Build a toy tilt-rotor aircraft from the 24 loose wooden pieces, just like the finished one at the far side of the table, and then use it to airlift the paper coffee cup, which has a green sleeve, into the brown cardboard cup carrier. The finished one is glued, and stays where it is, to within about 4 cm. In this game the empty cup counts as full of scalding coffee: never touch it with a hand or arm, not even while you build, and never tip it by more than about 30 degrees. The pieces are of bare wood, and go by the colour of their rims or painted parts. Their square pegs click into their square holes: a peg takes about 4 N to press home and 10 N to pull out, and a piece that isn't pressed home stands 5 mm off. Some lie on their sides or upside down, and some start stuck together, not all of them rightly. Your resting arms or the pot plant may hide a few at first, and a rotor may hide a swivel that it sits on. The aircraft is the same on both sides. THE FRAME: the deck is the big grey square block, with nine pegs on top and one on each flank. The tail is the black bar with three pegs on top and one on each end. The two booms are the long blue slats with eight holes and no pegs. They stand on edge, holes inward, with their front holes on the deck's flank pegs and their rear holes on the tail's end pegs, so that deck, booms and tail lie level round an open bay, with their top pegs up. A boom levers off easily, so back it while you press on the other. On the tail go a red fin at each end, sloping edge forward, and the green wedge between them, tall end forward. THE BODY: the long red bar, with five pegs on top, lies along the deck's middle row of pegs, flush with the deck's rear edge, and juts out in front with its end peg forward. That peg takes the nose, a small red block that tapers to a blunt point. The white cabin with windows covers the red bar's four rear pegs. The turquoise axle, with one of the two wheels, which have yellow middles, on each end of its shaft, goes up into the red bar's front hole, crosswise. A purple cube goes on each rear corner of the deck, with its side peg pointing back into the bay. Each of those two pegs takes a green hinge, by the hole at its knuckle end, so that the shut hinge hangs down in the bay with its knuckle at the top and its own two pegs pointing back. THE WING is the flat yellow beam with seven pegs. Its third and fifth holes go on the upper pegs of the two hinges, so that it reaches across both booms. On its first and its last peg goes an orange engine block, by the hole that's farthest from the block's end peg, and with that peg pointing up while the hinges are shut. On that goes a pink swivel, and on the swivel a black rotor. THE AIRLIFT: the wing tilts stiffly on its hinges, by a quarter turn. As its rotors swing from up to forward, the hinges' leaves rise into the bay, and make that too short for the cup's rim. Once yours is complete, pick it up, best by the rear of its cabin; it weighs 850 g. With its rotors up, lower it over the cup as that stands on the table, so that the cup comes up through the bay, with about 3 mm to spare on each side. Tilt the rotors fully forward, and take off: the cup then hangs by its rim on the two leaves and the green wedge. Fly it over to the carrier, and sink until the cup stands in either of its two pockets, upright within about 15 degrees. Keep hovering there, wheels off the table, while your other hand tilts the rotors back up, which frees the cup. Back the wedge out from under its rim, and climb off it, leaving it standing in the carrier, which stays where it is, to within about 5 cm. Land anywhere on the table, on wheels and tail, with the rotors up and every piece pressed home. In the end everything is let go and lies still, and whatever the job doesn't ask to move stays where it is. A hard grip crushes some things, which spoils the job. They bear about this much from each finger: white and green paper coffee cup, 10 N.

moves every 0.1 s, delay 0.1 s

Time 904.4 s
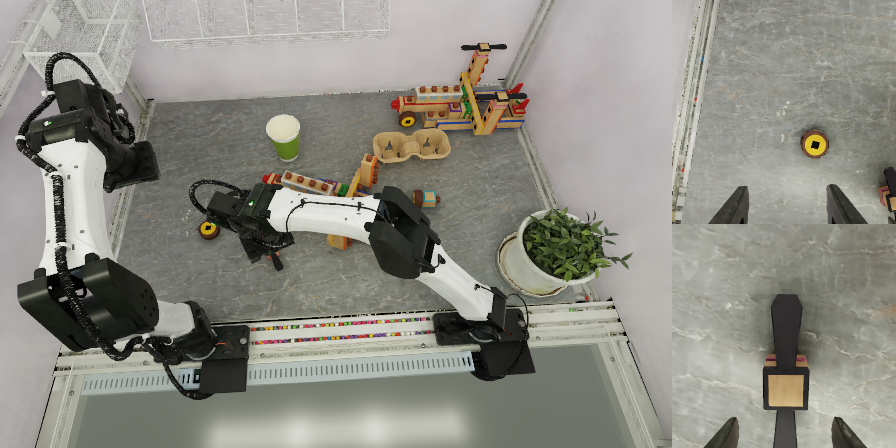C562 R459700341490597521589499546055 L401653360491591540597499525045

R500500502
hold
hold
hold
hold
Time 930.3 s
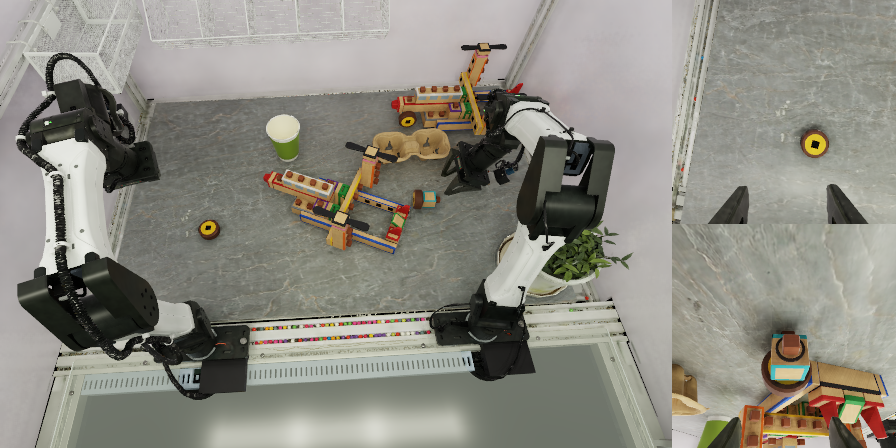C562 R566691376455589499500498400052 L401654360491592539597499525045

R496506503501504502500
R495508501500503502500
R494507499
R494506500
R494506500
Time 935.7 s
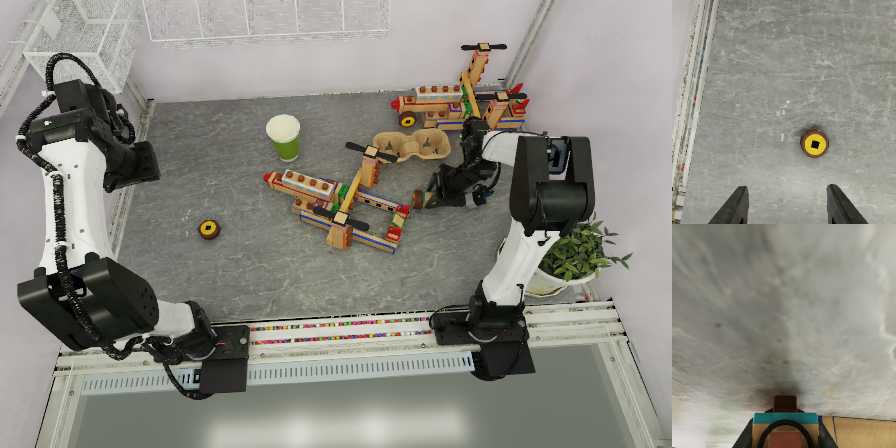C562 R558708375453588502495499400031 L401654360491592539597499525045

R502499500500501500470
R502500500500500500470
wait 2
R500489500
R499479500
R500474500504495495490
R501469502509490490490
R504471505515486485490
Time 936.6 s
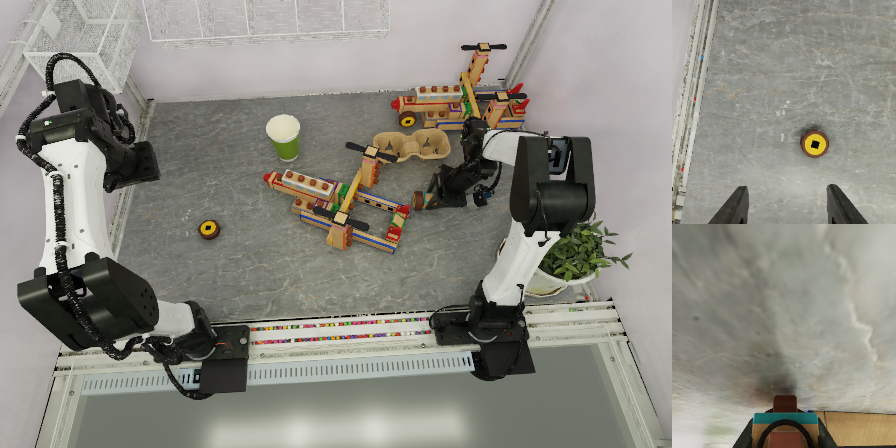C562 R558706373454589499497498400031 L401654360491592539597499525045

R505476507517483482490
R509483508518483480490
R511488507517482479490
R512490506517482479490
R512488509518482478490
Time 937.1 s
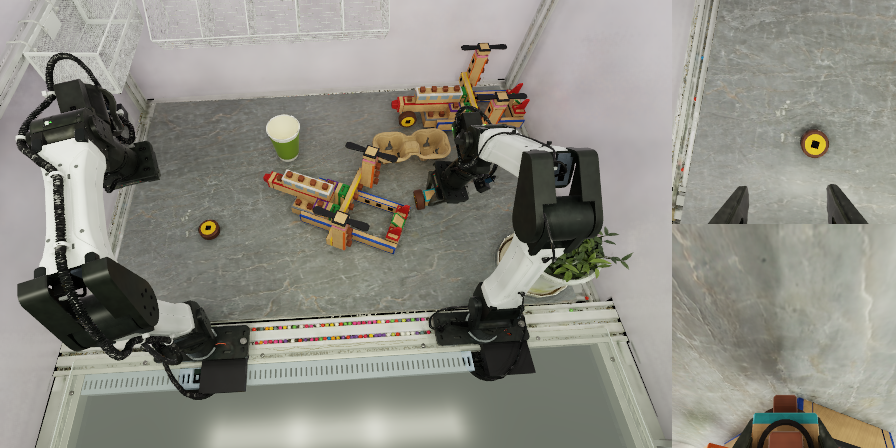C562 R558701372473596507521513403031 L401654360491592539597499525045

R512487511519483478490
R512485513519483478490
R512485515520483478490
R513485517520483477490
R512485518520484477490
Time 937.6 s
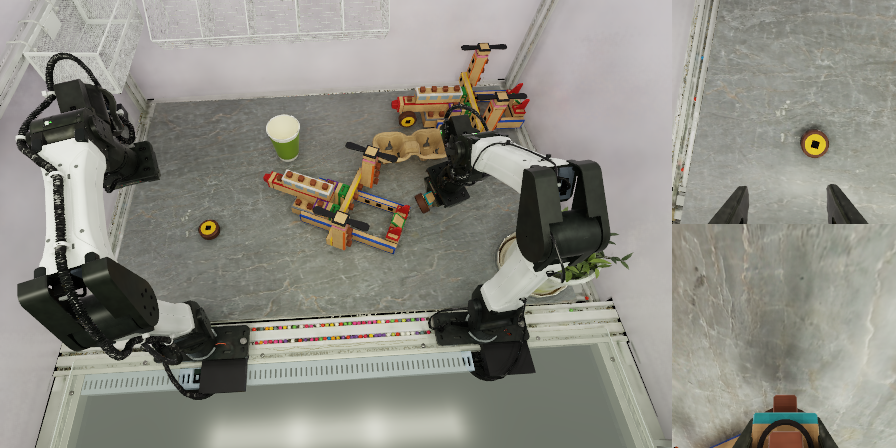C562 R560700372490598519544521413031 L401654360491592539597499525045

R512484519521484477490
R512483520521485476490
R512482520522486476490
R512481522522487476490
R512480522523487476490
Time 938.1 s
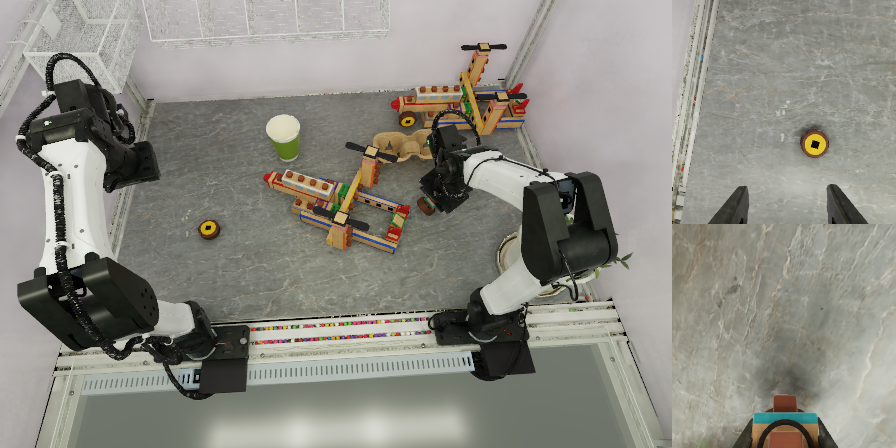C562 R562701373507594534566521428031 L401654360491592539597499525045

R511480523524488475490
R510479522524489475490
R510478521525490475490
R511476521525491475490
R511473519526492474490
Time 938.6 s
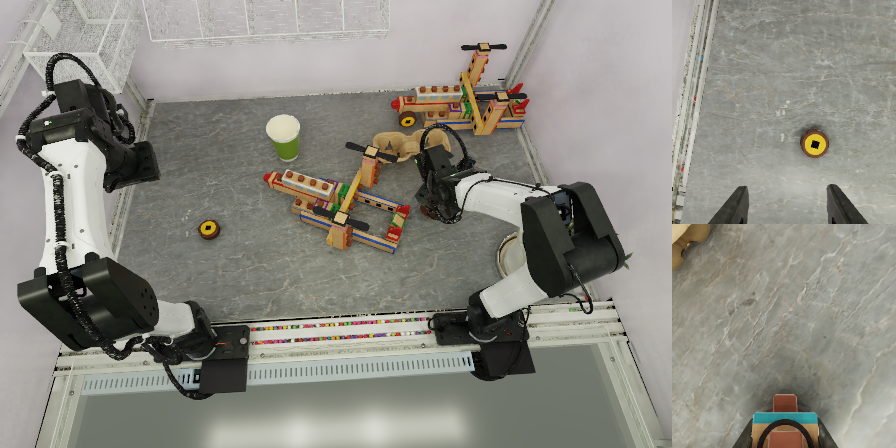C562 R564702373522582552582513445031 L401654360491592539597499525045

R512472516526494474490
R513474512526496474490
R514475509525498475490
R513475510521500480490
R511477511517502487490
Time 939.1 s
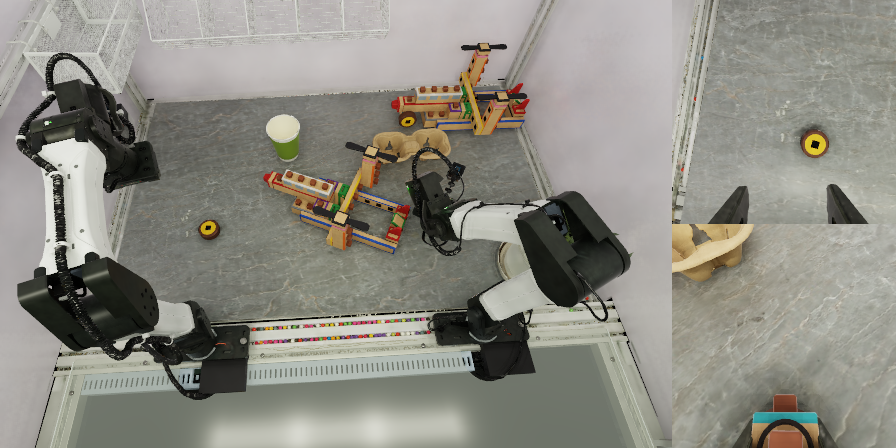C562 R566702372533565568590501456031 L401654360491592539597499525045

R508480513514503492490
R504484513513503495490
R503489512511503496490
R502491510510503496490
R501489510510503497490
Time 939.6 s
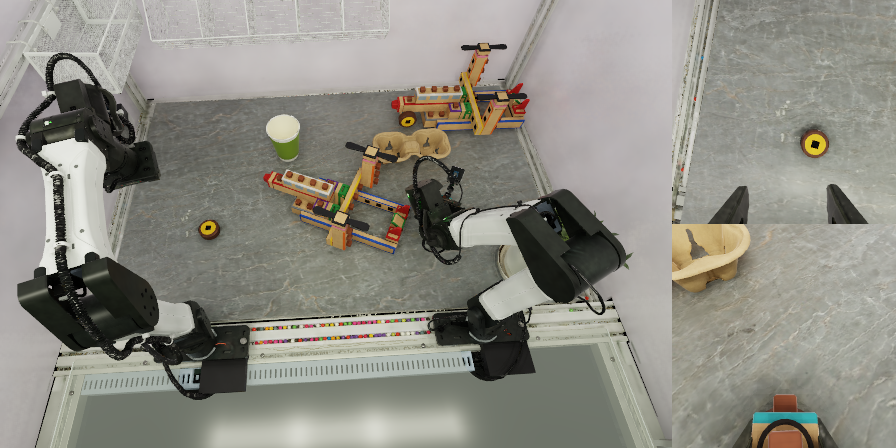C562 R567702373536559572590499456031 L401654360491592539597499525045

R502488508508503498490
R502488507507503498490
R502488507507503498490
R502488507507503498490
R502488507507503498490
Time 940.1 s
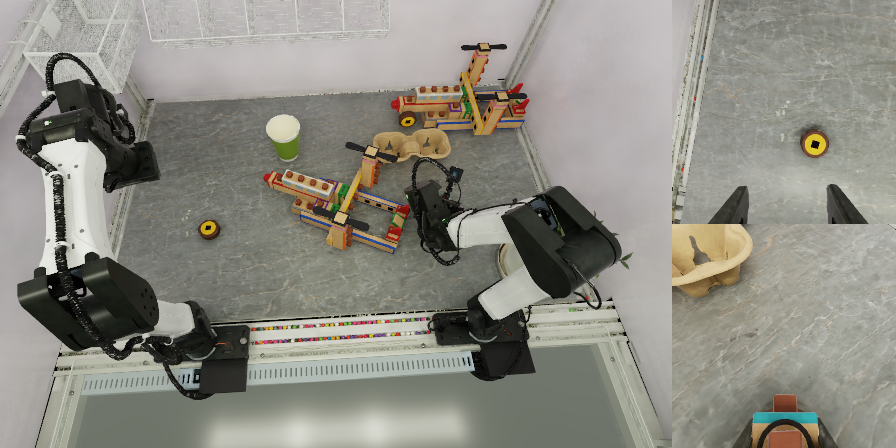C562 R567702373537558573589499455031 L401654360491592539597499525045

R502489506506502499490
R501490505505502499490
R501493504503501500490
R500495502
R499497502
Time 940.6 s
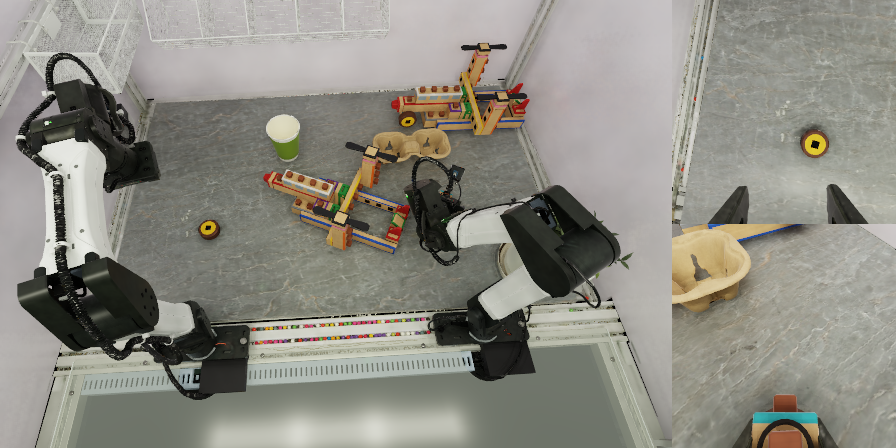C562 R568700374539554574589500453031 L401654360491592539597499525045

R499497502
R499497502
R499497502
R499497502
R499498502
R499498501
R499498501
R499499501
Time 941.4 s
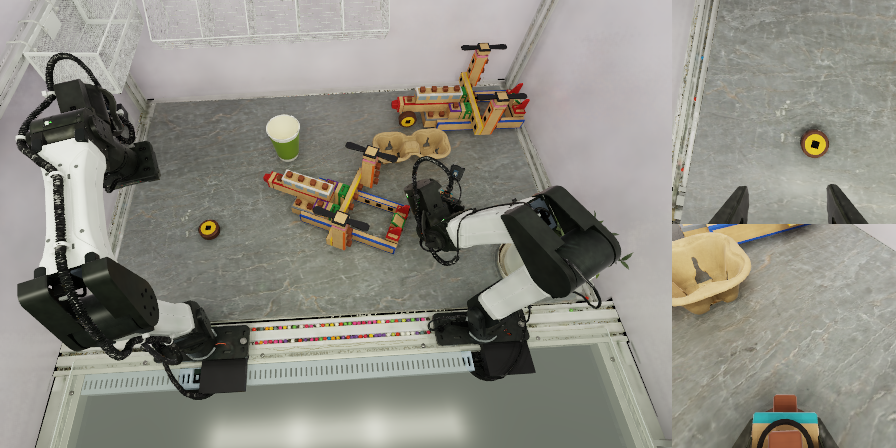C562 R568700375539553575588500453031 L401654360491592539597499525045

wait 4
R500503500
R500504500
R500506500
R499509499
R499510499
R499511499
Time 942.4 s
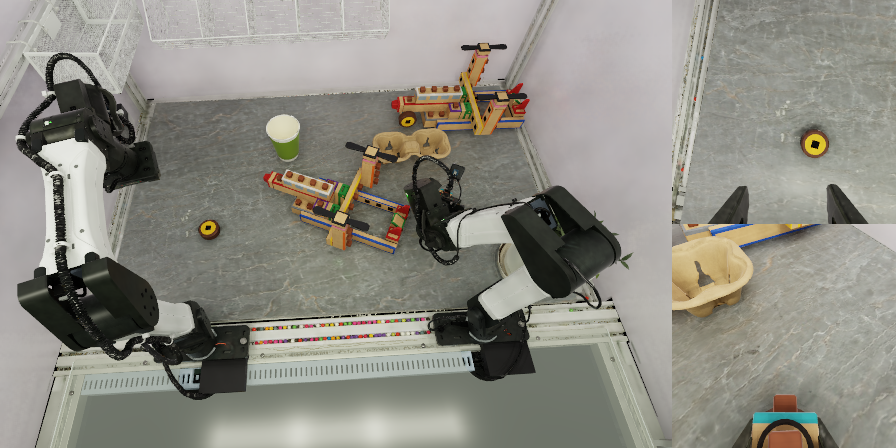C562 R567700375539553575588501453031 L401654360491592539597499525045

R500510499
R501510498
R501510498
R501510497
R501510496
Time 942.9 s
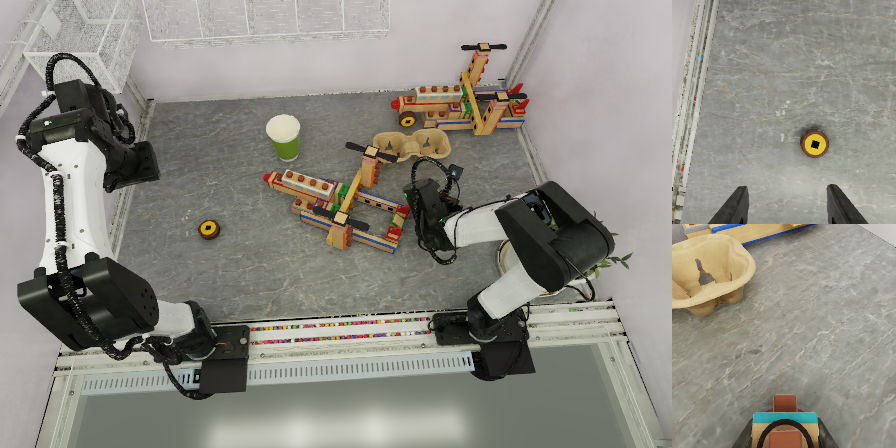C562 R567701376539553575588501453031 L401654360491592539597499525045

R501509495
R502509495
R502509495
R502509495
R501506497
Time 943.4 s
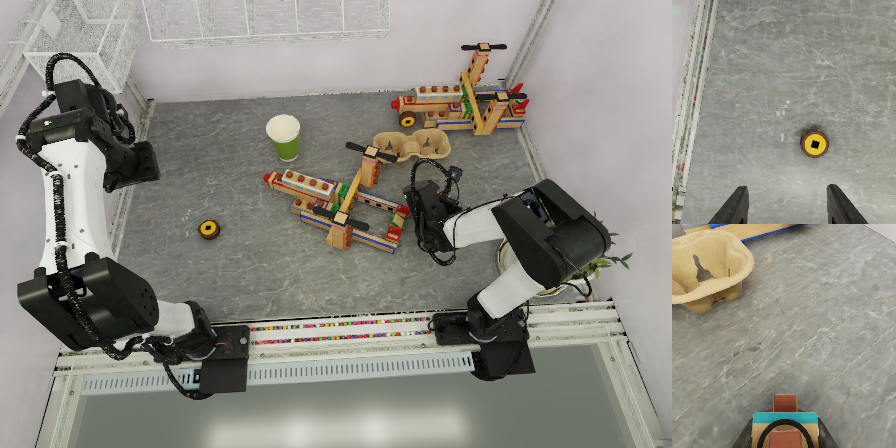C562 R567702375539553575588501453031 L401654360491592539597499525045

R501503498
R501503498
R500503498
R500503498
R500503498
R501503498
R501503498
R501503498
R500503498
R500503498
R500503498
R500503498
R501503498
R501503498
R501503498
R500503498
R499501499500499500515
R498500500500499500515
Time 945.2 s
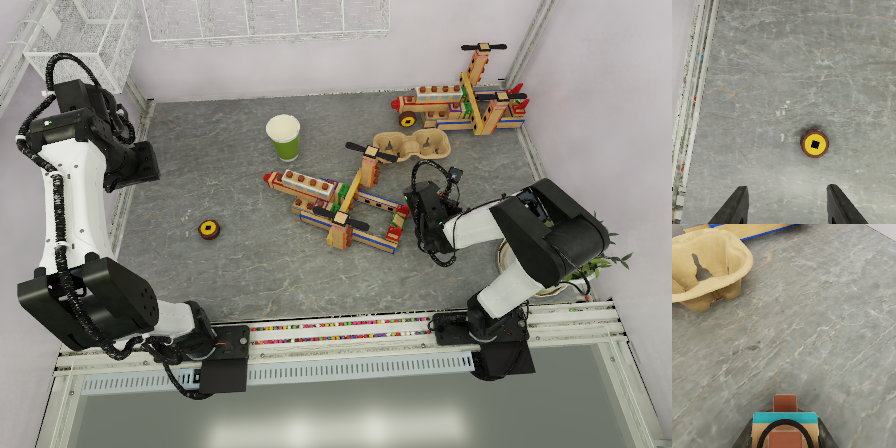C562 R567702375539553576588502453031 L401654360491592539597499525045

R499500500500499500514
R498493504
R498491506504501501500
R498491506504501501500
R498491506504501501500
R498491506504501501500
R498491506504501501500
R498491506503501501500
R498491506503501501500
R498492505503501501500
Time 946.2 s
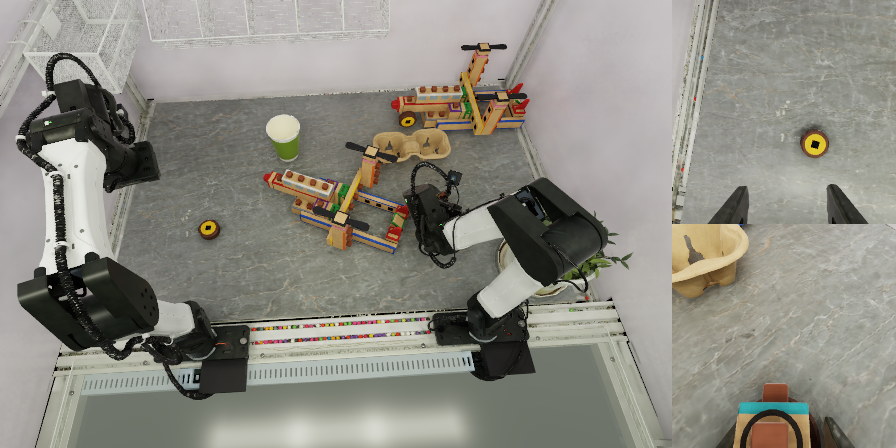C562 R567705374538555574589499454045 L401654360491592539597499525045

R499493504503500501500
R500494503503500500500
R500494503
R500495502
R500496502
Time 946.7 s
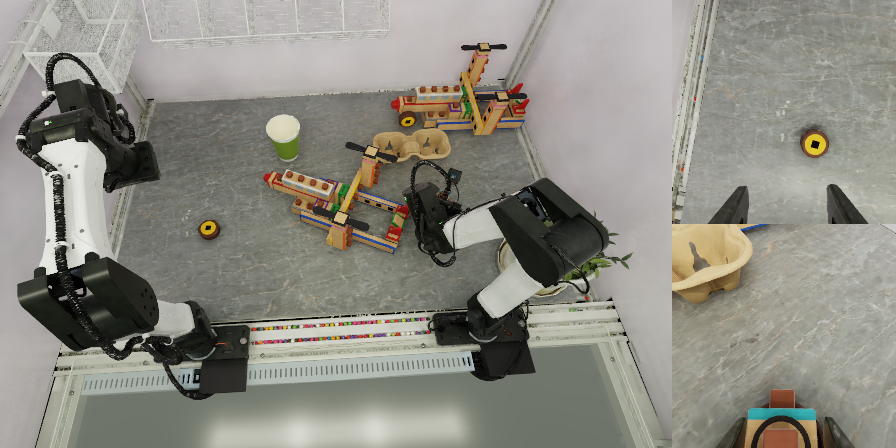C562 R567703375538554575589501454045 L401654360491592539597499525045

R500497501
hold
hold
hold
hold
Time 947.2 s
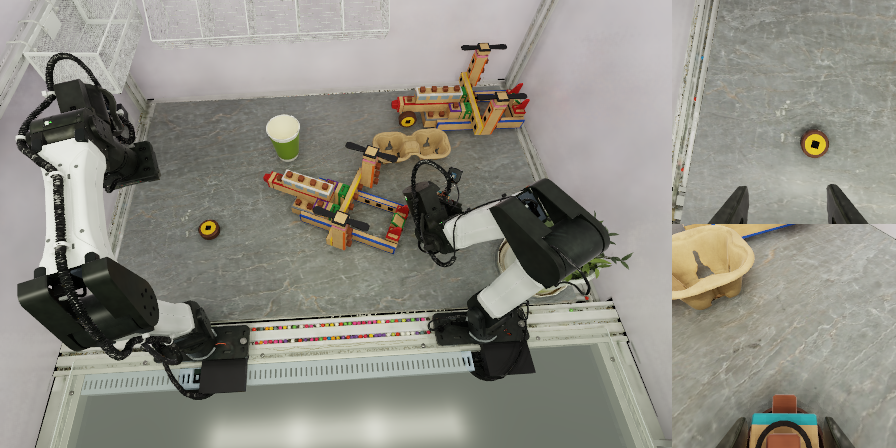C562 R567703375538553576589501454045 L401654360491592539597499525045

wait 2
R496496492
R491491484
R488486478497500501500
R491487474493502501500
R497491482485503503500
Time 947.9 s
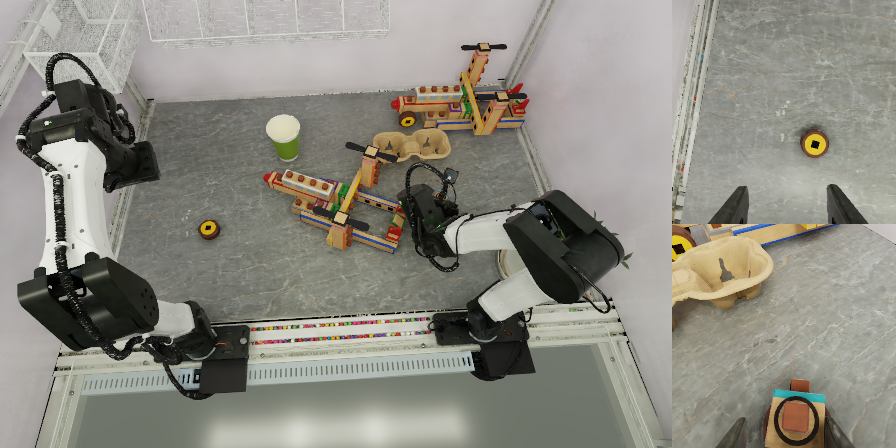C562 R561696371534553578590504457045 L401654360491592539597499525045

R501494489479503505500
R504497490473502507505
R506501486469501509505
R506502480467500511508
R504500475467499513506
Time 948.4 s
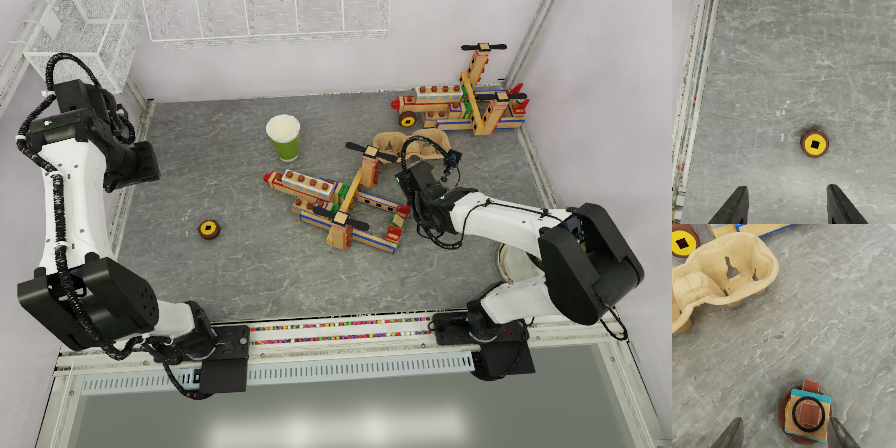C562 R561689373531570565589502455052 L401654360491592539597499525045

R504507476473499511500
R503514479479499509500
R503520482483499506500
R503519488487499505500
R503517493489500504500
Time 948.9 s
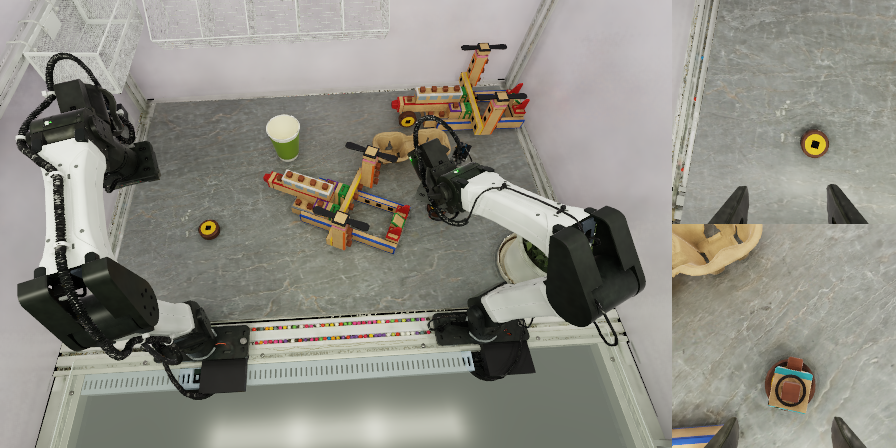C562 R563689369524583550589502454055 L401654360491592539597499525045

R501515494490500503500
R500513494491499502500
R499509494493499502500
R500507495494500502500
R500507495494500502500
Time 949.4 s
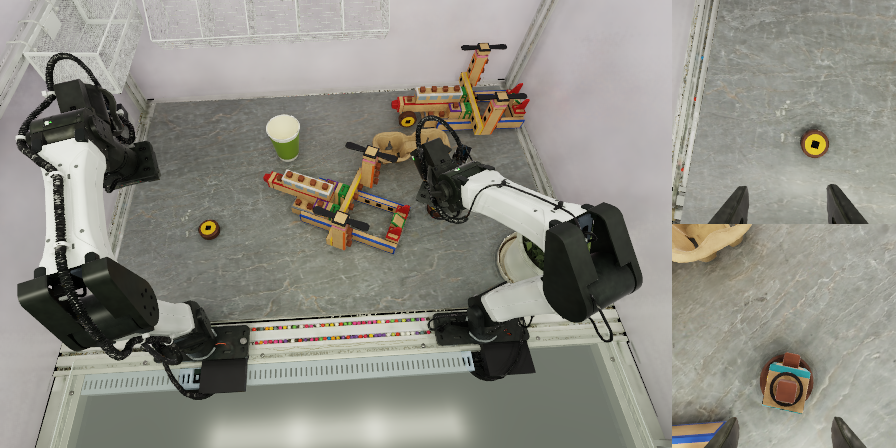C562 R563691369523585547589501454055 L401654360491592539597499525045

R501507495494500502500
R500506496495500501500
R500504497497500501500
R499502498
hold
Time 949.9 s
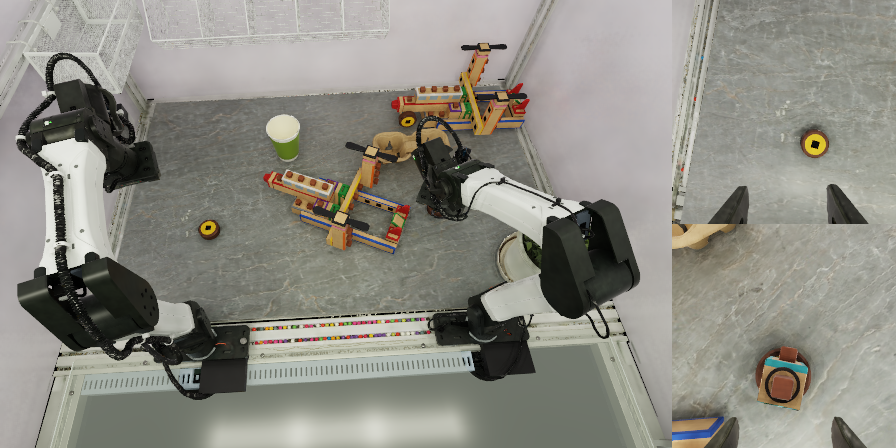C562 R563693368522587543589500454055 L401654360491592539597499525045

hold
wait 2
R498501501500506499500
R496502501501511499500
R496503502501516498500
R497503501502519497500
